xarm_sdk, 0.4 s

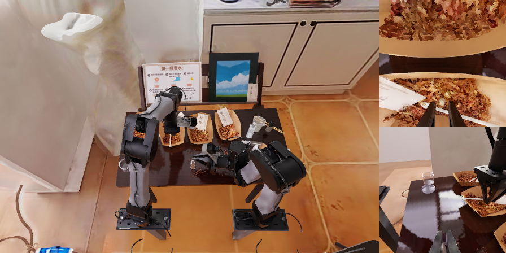R 224 23 89, 20 97 -16, 98 -21 0, 6. L 382 128 35, 2 -2 -100, -100 -7 -2, 18. Camera -154 30 940, 53 2 -85, 1 -100 -2
right.set_servo_cartesian([224.1, 22.8, 89.2, 180.0, -80.9, 78.1])
right.set_gripper_position(57)
left.set_servo_cartesian([382.2, 128.1, 35.1, -179.1, -1.1, -86.0])
left.set_gripper_position(166)

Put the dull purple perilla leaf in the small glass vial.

right.set_servo_cartesian([217.0, 27.3, 79.1, 180.3, -80.8, 78.9])
right.set_gripper_position(23)
left.set_servo_cartesian([382.0, 129.7, 24.2, -180.9, -0.2, -85.5])
left.set_gripper_position(174)
